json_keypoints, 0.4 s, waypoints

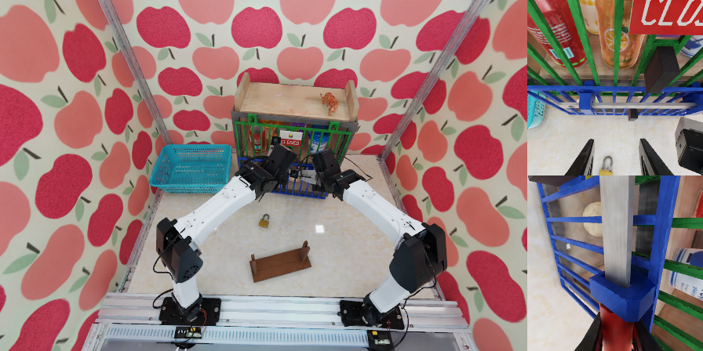R 440 -147 208, 73 -5 -69, 68 -8 73, 26. L 403 29 279, 76 -10 -64, -13 -99 0, 40. Camera -94 55 867, 62 1 -78, 2 -100 0
{"right": {"points": [353.0, -141.4, 290.4, 424.2, -145.3, 191.1, 455.9, -149.2, 224.9]}, "left": {"points": [311.6, 41.3, 356.0, 399.0, -0.3, 279.1, 406.9, 58.8, 279.2]}}

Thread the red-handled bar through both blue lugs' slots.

{"right": {"points": [353.1, -139.6, 289.2, 432.7, -143.4, 199.0, 446.5, -145.2, 213.4]}, "left": {"points": [311.6, 41.3, 356.0, 398.9, -0.4, 279.1, 406.9, 58.9, 279.2]}}
